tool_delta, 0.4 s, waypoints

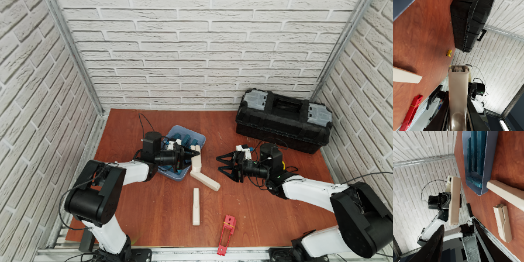R 98 697 424, -92 24 30, 17 95 -24, 51. L 5 712 468, 96 21 21, 13 -93 34, 25. Camera 877, 1 77 64, 100 -1 0

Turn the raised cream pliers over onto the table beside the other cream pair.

R499546495457478443501 L481449445552508518475
